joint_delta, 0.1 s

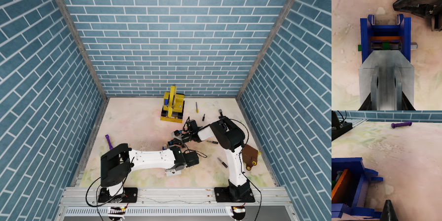R joints 28 127 58 18 -64 -48, 300 20 19, -17 92 -34, 98 18 0, 0. L joints -73 100 68 -56 -21 -83, 147 20 78, 35 7 -93, 18 -98 0, 33. Camera -130 62 874, 64 -1 -77, 0 -100 1

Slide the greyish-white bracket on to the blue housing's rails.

L531504505510506537488
